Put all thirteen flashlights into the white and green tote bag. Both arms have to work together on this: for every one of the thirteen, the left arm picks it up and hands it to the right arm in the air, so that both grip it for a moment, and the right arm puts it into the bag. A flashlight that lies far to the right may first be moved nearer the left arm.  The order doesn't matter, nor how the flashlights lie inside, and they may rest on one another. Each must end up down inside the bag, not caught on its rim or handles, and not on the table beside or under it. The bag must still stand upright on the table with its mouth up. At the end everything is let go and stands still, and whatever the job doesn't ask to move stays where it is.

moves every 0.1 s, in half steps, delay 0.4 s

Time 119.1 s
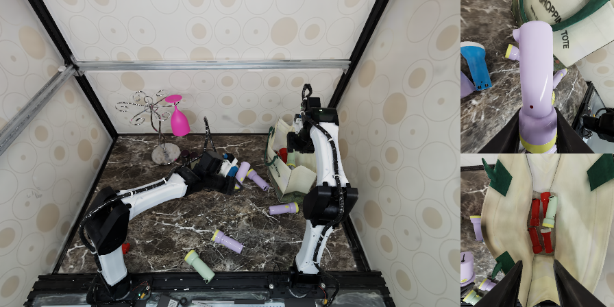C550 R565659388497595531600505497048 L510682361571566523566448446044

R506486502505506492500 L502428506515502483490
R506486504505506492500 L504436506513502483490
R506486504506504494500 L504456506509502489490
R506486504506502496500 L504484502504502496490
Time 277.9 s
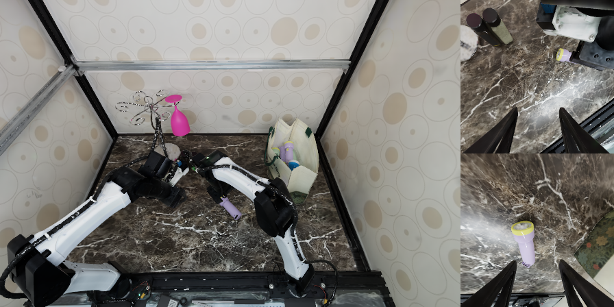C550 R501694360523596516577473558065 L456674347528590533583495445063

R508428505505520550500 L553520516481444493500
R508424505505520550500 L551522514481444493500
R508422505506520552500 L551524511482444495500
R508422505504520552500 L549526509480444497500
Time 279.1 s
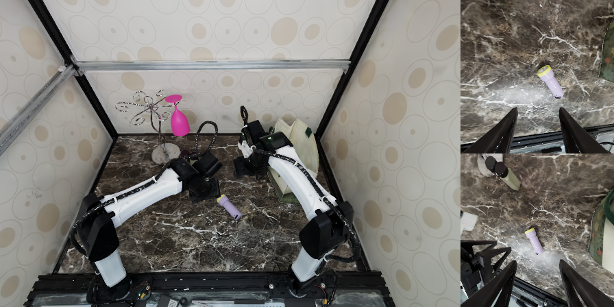C550 R514664364469592523593525527065 L485684352520595523596476516063

R497422492499506542500 L520528497485458509500
R491436491500502532500 L506524494489470511500
R491440493502502528500 L502522496491476511500
R493446492502502526500 L500522494491478511500
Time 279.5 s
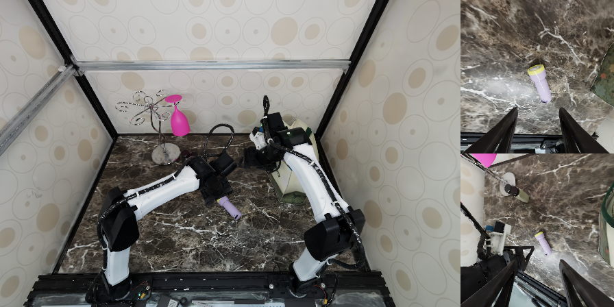C550 R518654366453584526588544517065 L494688353517597519588477541063

R498448494502502524500 L502522496491480511500
R500446494504502524500 L504524496491482513500
R498444494506502522500 L502526494491482513500
R498448494504502522500 L501526492491484513500
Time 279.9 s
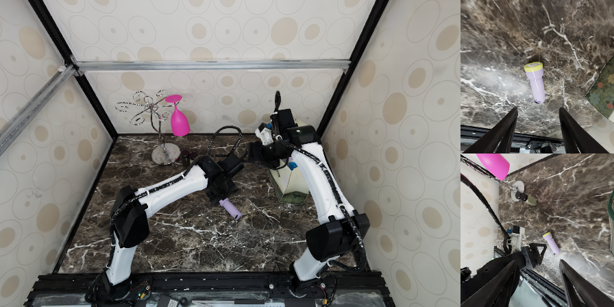C550 R519649366443578526582555513065 L498689353515597517581478554063

R498446494505502520500 L497526490491484513500
R495452492505500518500 L493522492493488513500
R493460492505498514500 L491520493495492512500
R493464492507498512500 L489518493495496512500
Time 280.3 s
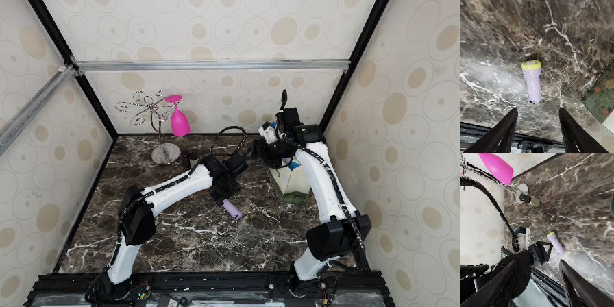C550 R520646367439575526579561509065 L501690354514598515576479561063

R494464494507498512500 L489518493497498510500
R494466494507500510500 L487518493497498512500
R494466496507500510500 L487520493497498512500
R496470496507500508500 L487518493497498510500
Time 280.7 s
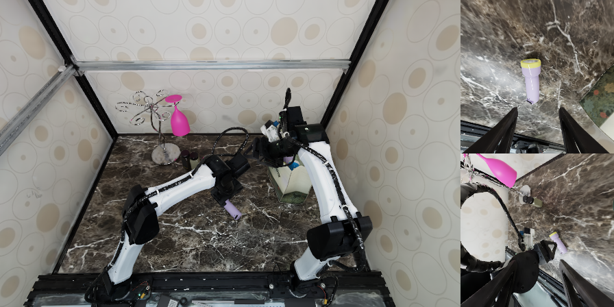C550 R520644367436573526576564508065 L502690354514598515573480565063

R498476496506498506500 L492514497497500508500
R500486498 L494504500
R500496500
hold
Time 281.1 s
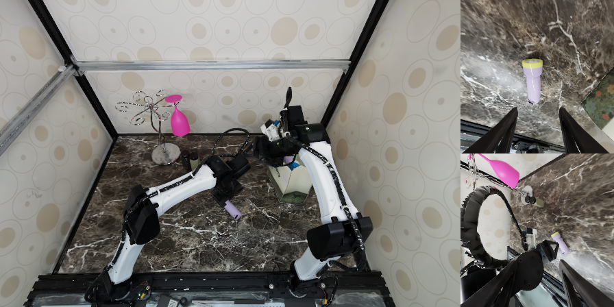C550 R519642366435571527575566509065 L502692353511598514573482566063

R500504502
R500504502 L502496502
R500504502
R500504502
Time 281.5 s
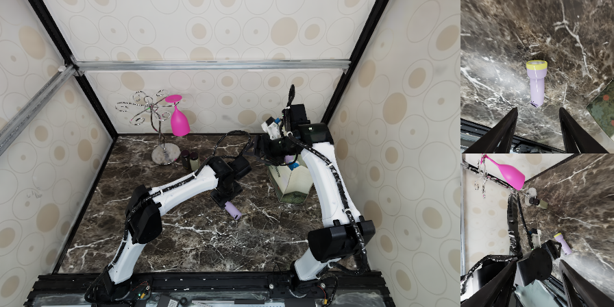C550 R519639366433568528573568510065 L501693353508599513574486566063

R500504502
R500504502
R500504502
hold
hold
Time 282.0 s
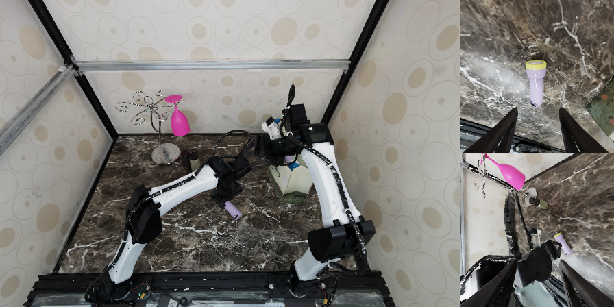C550 R519639366433568528573567511065 L501693353508599513574485566063

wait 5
L502526502
L502550506500498500500
L503576508
L507588510
L511588513
L513584515504496496500
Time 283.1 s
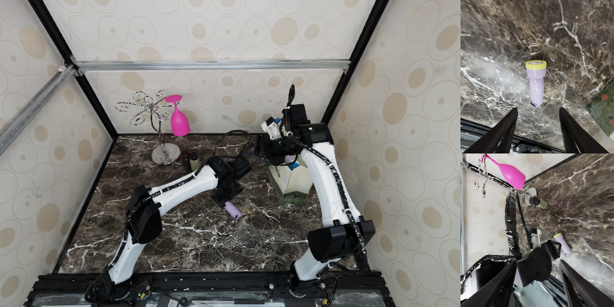C550 R519639366433568528573567511065 L501693353508599513574485566063

L513570515504496496500
L511558515504496496500
L509536513504496496500
L503520510504496496500
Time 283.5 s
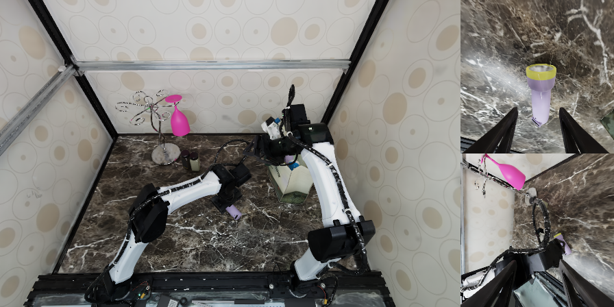C550 R519639366433568528573567511065 L501706353506599511574488566063

L498510506
L496508504
L494506502
L494506504
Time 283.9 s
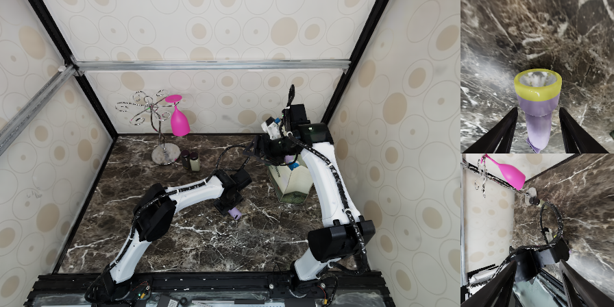C550 R519639366433568528573567511065 L503714354507599512574487566063

L494504502500496500491
L498498504500498500491
L500496502502498500495
hold
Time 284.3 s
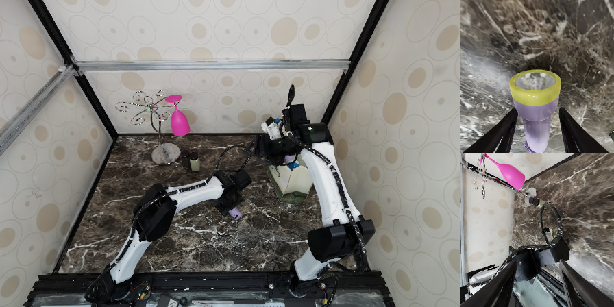C550 R519640366433569528573567511065 L503715355508599512574486566063

hold
hold
L502496498500502500466
L500498498500502500466
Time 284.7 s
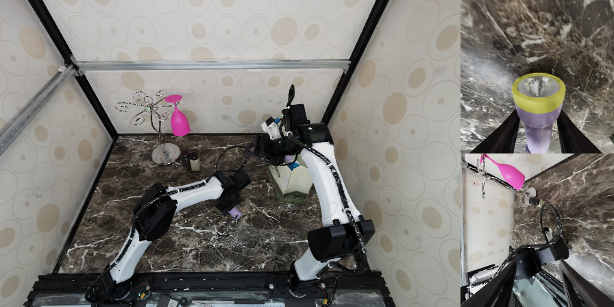C550 R519640366433569528573567511065 L502716355507599513573486567054

L500496498500502500483
L500498498500502500485
L500496498500500500485
L500498500500500500485
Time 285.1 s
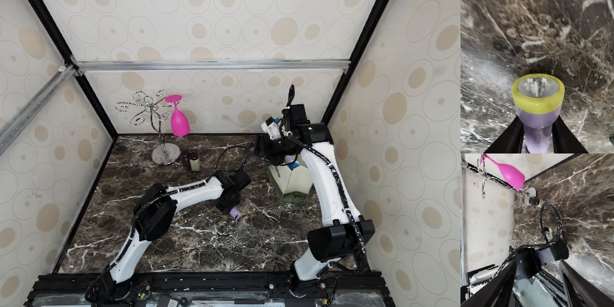C550 R519640366433569528573567511065 L502716355507599513572486567036

L498464498
L498432496
L500392502501506490490
L505358510502512478490
L511360517504522466490
L512376525505528460490
L516404527505534458490
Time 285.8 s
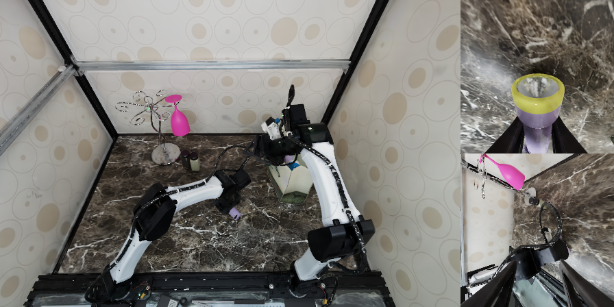C550 R519640366433569528573567511065 L501714355506599512573487568035

L522424525505538456490
L528430524509540451490
L532428524513540449490
L536418528516538447490
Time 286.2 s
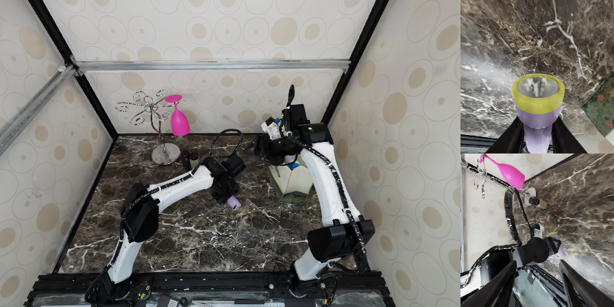C550 R519640366433569528573567511065 L501696358519597513575476562035

L540410529520538444490
L540406531522538442490
L538406529524538442490
L538404529526536442490
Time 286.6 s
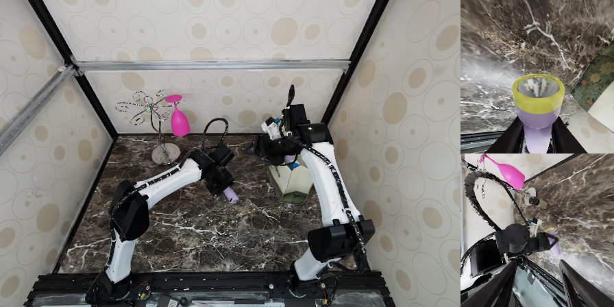C550 R519640366433569528573567511065 L500690362537592510578463551035

L536402530528536440490
L536396528532534440490
L536390528534534440490
L536386528536532439490
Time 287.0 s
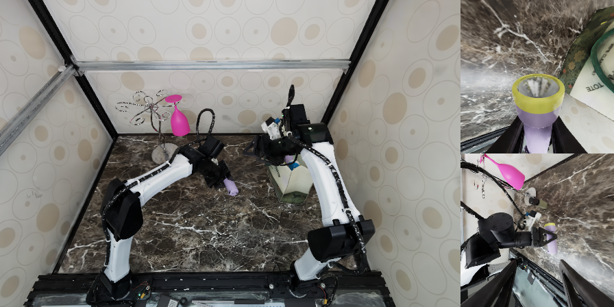C550 R519640366433569528573567511065 L502682367557582509574445538035

L536382528540532437490
L532382526542530437490
L528380526542530437490
L526374526546528437490
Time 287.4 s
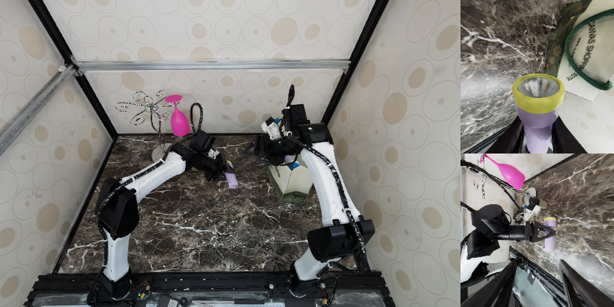C550 R519640366433569528573567511065 L504676372573568508564428526035

L526372524548526437490
L524378522546524437490
L521380521546522439490
L517402513537520451490
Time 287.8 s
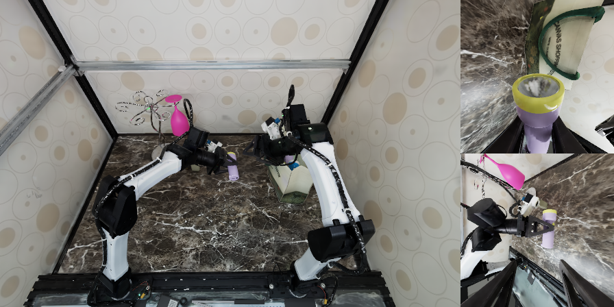C550 R519640366433569528573567511065 L507668378587549508548413513035

L512430503528516466490
L510460497519514479490
L508480495513512487490
L506488498511510491490
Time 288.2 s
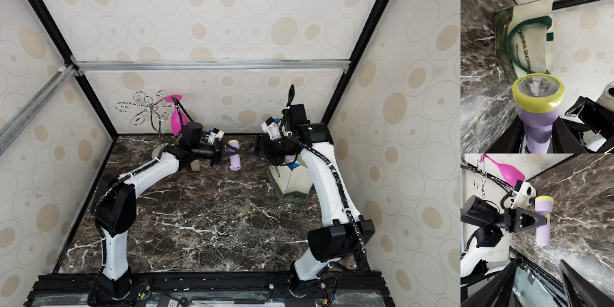C550 R519640366433569528573567511065 L509655382596525509525403496035

L506492498509510491490
L504490500510508493490
L502488500508504493490
L500484500508502495490
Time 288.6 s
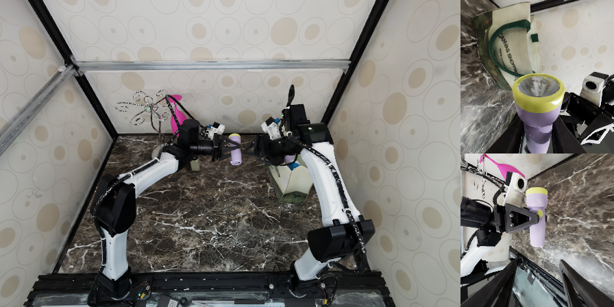C550 R519640366433569528573567511065 L510650383598516508517402489035

L500486502506500496490
L498492502
L498496502
hold
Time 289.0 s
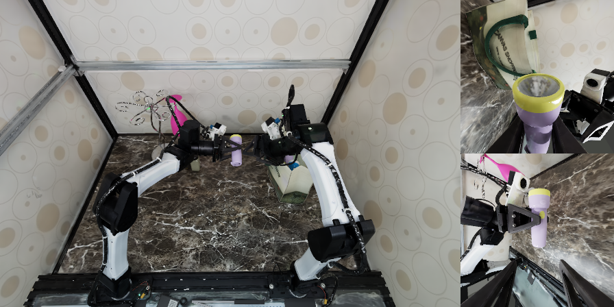C550 R519640366433569528573567511065 L510650382599514504514402487035

hold
hold
hold
R486514505
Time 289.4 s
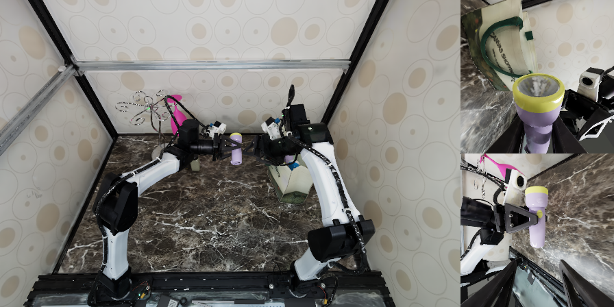C550 R519640366433569528573567511065 L510649382599512504512402485035

R473526510
R461538515
R453536519
R469516518508504501500
R473510522508506501500
R475508522508506501500
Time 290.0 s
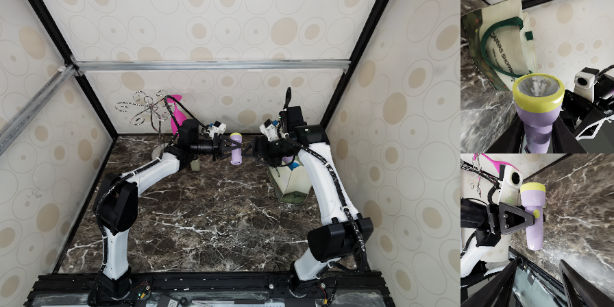C550 R517644366433570526574567509065 L510649383599512504512402485035

R473510518508502501500
R479506513506502502500
R483504515506502502500
R485506515
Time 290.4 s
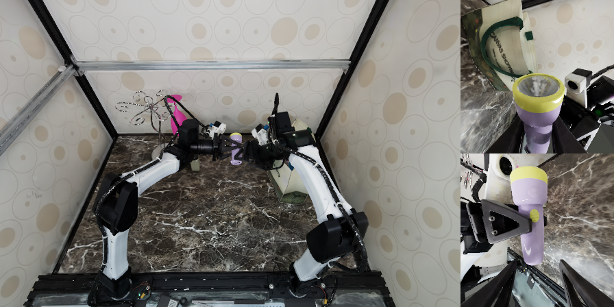C550 R512650368433570526574567509065 L510649383599512504512402485035

R483510513
R483512511
R485512511
R485510511
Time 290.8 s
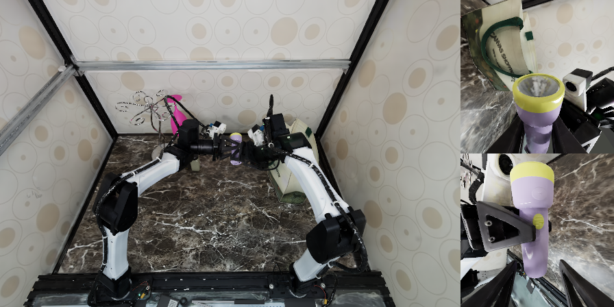C550 R509651370433569528573567510065 L510649383599512504512402485035

R487510511
R489506509
R492502507
R496500504
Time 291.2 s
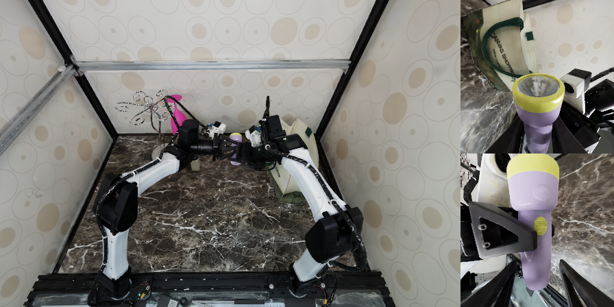C550 R507654371433569528573567510065 L510649383599512505513402485035

R496500504
R496500502
R496500502
R496500502500500500460
